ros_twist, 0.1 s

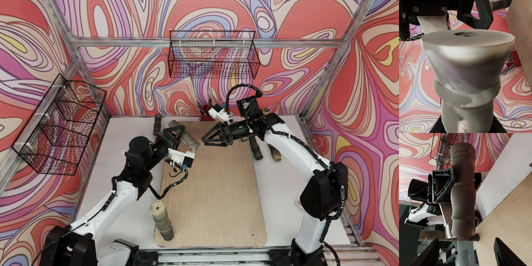R 327 25 312, -18 95 -26, 41 -17 -90, 66. L 368 116 316, 77 -64 -1, 12 16 -98, 36. Camera -112 61 894, 63 -2 -78, -2 -100 1

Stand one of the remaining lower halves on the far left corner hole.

right_twist: {linear: {x: -0.017, y: 0.061, z: -0.018}, angular: {x: 0.00, y: 0.03, z: -0.04}}
right_gripper: {position: 0.066}
left_twist: {linear: {x: -0.006, y: 0.002, z: 0.020}, angular: {x: 0.00, y: 0.00, z: 0.00}}
left_gripper: {position: 0.030}
